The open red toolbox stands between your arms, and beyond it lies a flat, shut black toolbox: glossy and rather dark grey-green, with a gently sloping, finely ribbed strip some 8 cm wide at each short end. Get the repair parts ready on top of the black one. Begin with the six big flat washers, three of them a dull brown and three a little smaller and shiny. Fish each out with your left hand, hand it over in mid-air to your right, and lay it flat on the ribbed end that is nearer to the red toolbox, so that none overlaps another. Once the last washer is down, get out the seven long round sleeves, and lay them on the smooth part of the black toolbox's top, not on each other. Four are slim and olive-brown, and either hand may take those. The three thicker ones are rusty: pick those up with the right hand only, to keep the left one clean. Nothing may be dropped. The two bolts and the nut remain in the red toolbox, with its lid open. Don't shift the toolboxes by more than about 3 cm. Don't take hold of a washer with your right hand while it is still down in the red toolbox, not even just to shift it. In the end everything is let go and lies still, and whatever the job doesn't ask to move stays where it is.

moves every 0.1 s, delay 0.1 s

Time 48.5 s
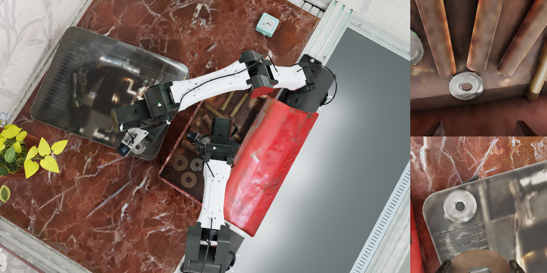C584 R449784285468594488422481559050 L511811267512599505553489584062

R504528502506502493490 L496518493490497506500
R504526500505501493490 L497513494492497505500
R504525501504501494490 L497511496494497504500
R504521501503501495490 L497510496495497504500
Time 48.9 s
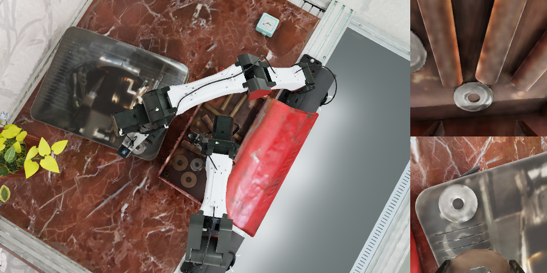C584 R449789285471595493422480560050 L511815266509600499553496585062

R504520501502501495490 L497511496495498503500
R504523501502501495490 L497512495495498503500
R504525501502500494490 L496513494495498503500
R504524501502500494490 L496511492495498503500
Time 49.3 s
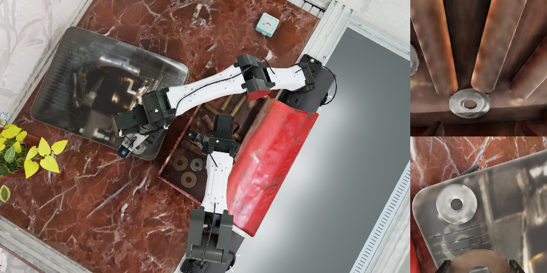C584 R449790285471595494422480560050 L511817267509600500553495585062

R504521500502500495490 L496509491495498503500
R504519500502500495490 L496508490494498503500
R504518500501500495490 L496507490494498503500
R505518500501500495490 L496507489494498503500
